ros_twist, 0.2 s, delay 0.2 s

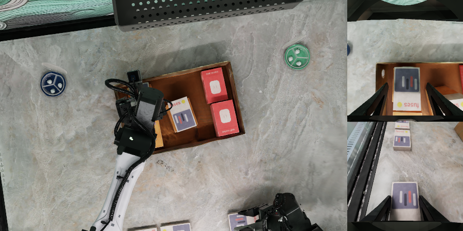R 127 -128 31, 3 73 -69, 100 1 5, 56. L 518 111 89, 53 3 -85, 7 -100 1, 77. Camera 406 35 1273, 4 -1 -100, -14 -99 0

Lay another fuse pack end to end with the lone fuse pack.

right_twist: {linear: {x: 0.002, y: 0.000, z: 0.002}, angular: {x: 0.01, y: 0.02, z: -0.03}}
right_gripper: {position: 0.078}
left_twist: {linear: {x: 0.001, y: -0.002, z: 0.005}, angular: {x: -0.01, y: 0.00, z: 0.00}}
left_gripper: {position: 0.078}
